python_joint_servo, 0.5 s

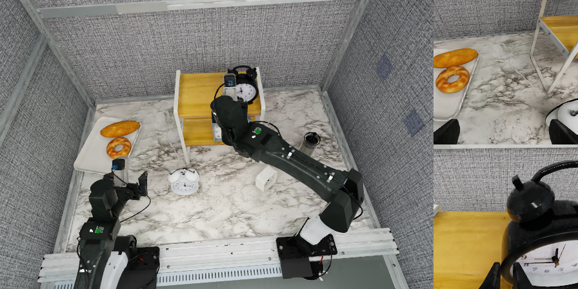R joints 48 88 87 -19 46 15, 383 -60 386, 97 -1 -23, -1 -100 0, 13. L joints -5 22 23 -24 5 2, 238 269 196, 90 -17 -40, -18 -98 1, 86. Camera -182 -6 997, 54 -2 -84, -6 -100 -2
right.servo_j([0.834, 1.534, 1.520, -0.329, 0.812, 0.268])
right.gripper.move(0.013)
left.servo_j([-0.085, 0.387, 0.400, -0.427, 0.084, 0.031])
left.gripper.move(0.086)

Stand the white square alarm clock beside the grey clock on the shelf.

right.servo_j([0.839, 1.535, 1.531, -0.388, 0.829, 0.284])
right.gripper.move(0.034)
left.servo_j([-0.510, 0.717, 0.413, 0.063, -0.096, -0.075])
left.gripper.move(0.075)
